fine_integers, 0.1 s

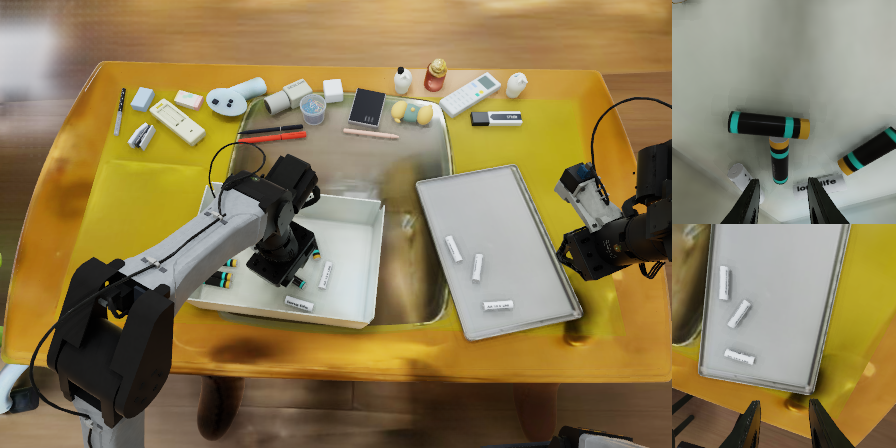R 288 -346 165, 28 10 -95, 33 -94 -1, 35. L 329 78 40, -6 -13 -99, 79 -61 4, 35. Camera 36 21 818, 44 -3 -90, -6 -100 0
28763,-34553,16473,-30081,-5114,-4560,3547,32872,7816,4016,27314,13366,-1659,3506

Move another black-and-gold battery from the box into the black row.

28778,-34527,16475,-30092,-5094,-4548,3582,32644,8004,2607,27532,13510,-1897,3604
